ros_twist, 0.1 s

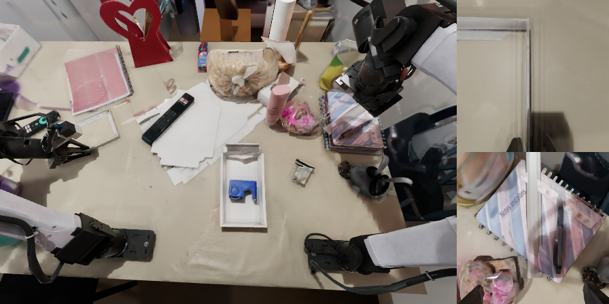R 378 -325 181, 27 -39 -88, -82 -58 1, 80. L 267 490 17, 30 -51 -81, -85 -52 2, 18. Camera 57 -10 580, 37 4 -93, 5 -100 -2

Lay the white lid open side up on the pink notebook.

right_twist: {linear: {x: 0.000, y: 0.000, z: 0.000}, angular: {x: 0.00, y: 0.00, z: 0.00}}
right_gripper: {position: 0.080}
left_twist: {linear: {x: 0.000, y: 0.000, z: 0.000}, angular: {x: 0.00, y: 0.00, z: 0.00}}
left_gripper: {position: 0.000}
